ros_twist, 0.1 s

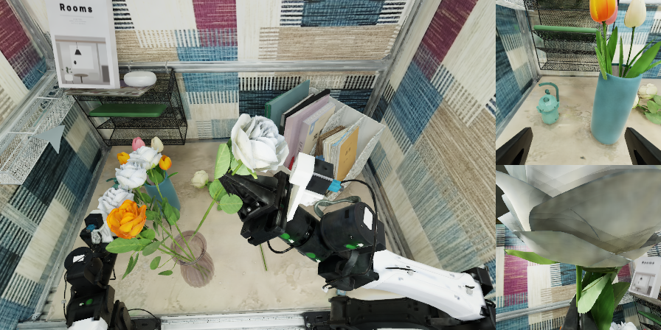R 109 -17 591, 30 75 58, 95 -28 -13, 4. L 265 324 197, 100 1 -10, 1 -100 1, 92. Camera -109 -34 886, 63 -3 -78, -4 -100 0

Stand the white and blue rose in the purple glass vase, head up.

right_twist: {linear: {x: 0.053, y: 0.058, z: -0.068}, angular: {x: -0.23, y: 0.15, z: 0.30}}
right_gripper: {position: 0.000}
left_twist: {linear: {x: 0.000, y: 0.000, z: 0.000}, angular: {x: 0.00, y: 0.00, z: 0.00}}
left_gripper: {position: 0.092}
